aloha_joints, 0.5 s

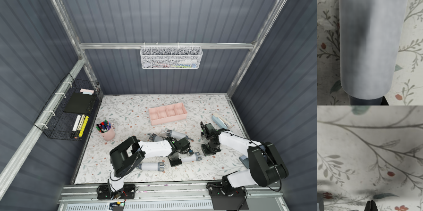R joints 17 84 41 -48 0 6, 198 -246 20, -2 0 -100, 19 -98 0, 2. L joints -63 109 67 -37 3 14, 158 -36 21, 4 -20 -98, -98 -20 1, 20. Camera -127 74 900, 64 -1 -77, -2 -100 0
[-1.099, 1.907, 1.176, -0.653, 0.058, 0.253, 0.22, 0.302, 1.458, 0.709, -0.837, 0.004, 0.101, 0.02]

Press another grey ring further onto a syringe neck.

[-1.100, 1.906, 1.161, -0.625, 0.060, 0.251, 0.23, 0.302, 1.459, 0.709, -0.837, 0.003, 0.101, 0.02]
